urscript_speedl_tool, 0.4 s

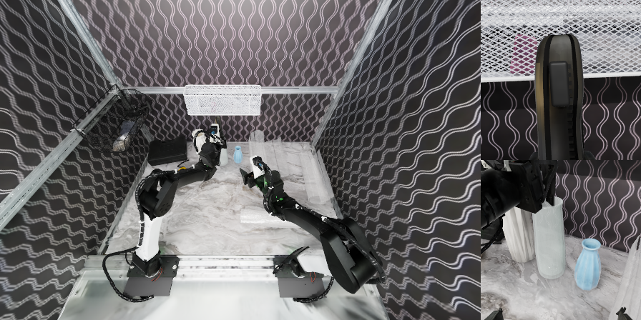R 39 590 431, -49 16 86, 87 1 50, 75. L -112 535 629, 9 -19 98, 100 1 -9, 29. Camera 800, 0 78 63, 100 0 0

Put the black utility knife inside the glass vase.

speedl(in_tool([0.000, 0.000, 0.000, 0.00, 0.00, 0.00]), a=5) # right
rq_move(48) # right
speedl(in_tool([-0.011, -0.002, -0.001, -0.02, 0.01, -0.01]), a=5) # left
rq_move(107) # left
